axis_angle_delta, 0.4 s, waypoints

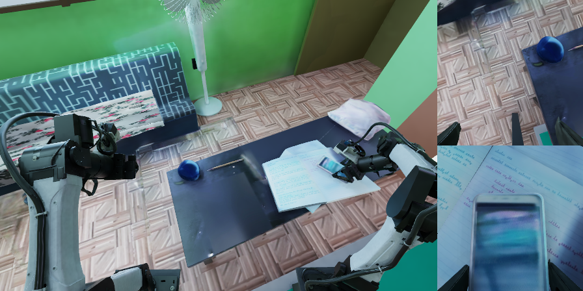R 386 -425 81, 34 42 -85, 70 -71 -7, 75. L 274 352 304, 48 1 -88, 1 -100 -1, 92. Camera -40 50 802, 62 2 -79, -1 -100 -3

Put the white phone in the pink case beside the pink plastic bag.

right position: 0.8 0.1 2.3; rotation: -0.19 -0.97 0.17 4.4; gripper: 6.9
left position: 0.0 0.0 0.0
